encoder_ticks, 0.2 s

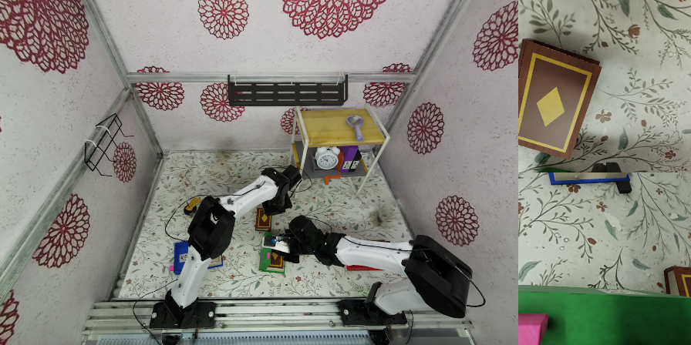R joints 52 83 36 1 -14 -32, 196 4 78, 24 67 -70, 97 -10 23, 25. L joints -44 125 108 -65 -2 -59, 332 -11 92, 13 -7 -99, 24 -97 10, 0. Camera -122 64 880, 64 -1 -77, -2 -100 0
2636,2994,2454,2062,1889,1685,25,1545,3475,3282,1303,2029,1378,0

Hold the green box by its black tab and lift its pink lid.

2704,3083,2595,1915,1992,1744,24,1545,3475,3282,1303,2029,1378,0
